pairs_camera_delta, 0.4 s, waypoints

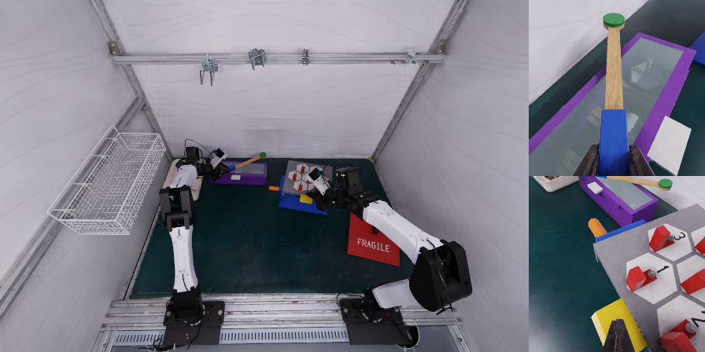R 177 72 843, -61 -1 79, 65 -57 50, 0. L -186 -34 1068, 77 -4 64, 50 66 -56, 21. Camera 887, 0 -66 -75

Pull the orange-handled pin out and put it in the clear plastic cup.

R: position x=-1 y=+0 z=+0 rotation rx=+0.1 ry=-0.2 rz=+0.0 | L: position x=+4 y=+8 z=+1 rotation rx=-0.6 ry=+0.5 rz=+0.3 grip=+17
